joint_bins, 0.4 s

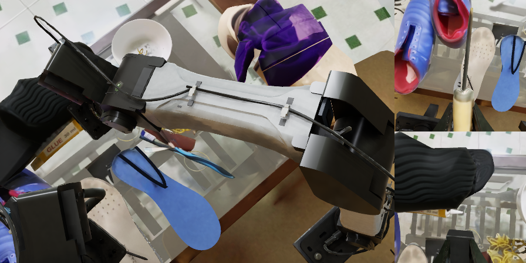R joints 29 114 90 -38 5 24, 435 -8 96, 45 14 -88, 9 -99 -11, 22. L joints -27 77 71 -73 -9 -38, 239 135 168, 24 5 -97, 20 -98 -1, 22. Camera 153 4 746, 21 -17 -96, -64 -77 0

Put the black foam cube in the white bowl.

87 162 192 63 109 96 52 128 128 128 128 128 128 32
